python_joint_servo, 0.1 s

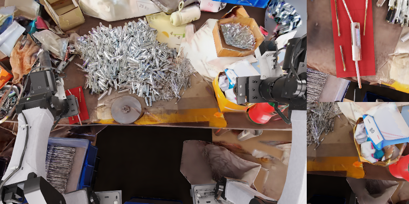R joints -14 77 99 -84 -5 -12, 278 -285 316, 48 -2 -88, -2 -100 2, 92. L joints 11 85 65 -49 1 -2, 327 300 129, 34 6 -94, 21 -98 1, 36. Camera 34 10 841, 39 -2 -92, -7 -100 0
right.servo_j([-0.244, 1.341, 1.734, -1.463, -0.084, -0.208])
right.gripper.move(0.092)
left.servo_j([0.193, 1.489, 1.137, -0.860, 0.014, -0.027])
left.gripper.move(0.036)

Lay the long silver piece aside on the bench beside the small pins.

left.servo_j([0.196, 1.643, 1.085, -0.554, -0.007, -0.077])
